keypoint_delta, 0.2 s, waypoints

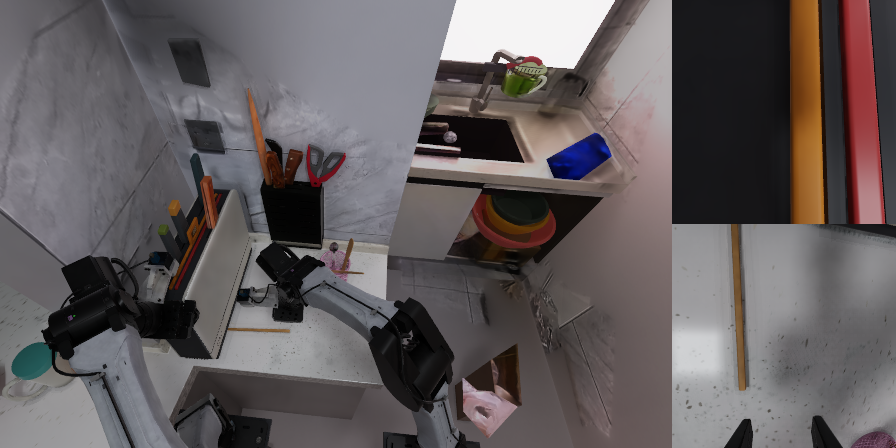R -109 761 335, -27 95 15, 0 -16 99, 37. L -303 618 255, 4 89 45, 100 -1 -6, 80. Camera 851, 2 78 62, 100 -3 0

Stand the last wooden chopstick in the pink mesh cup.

R488504490437473488439475497 L501483504456487526540482525
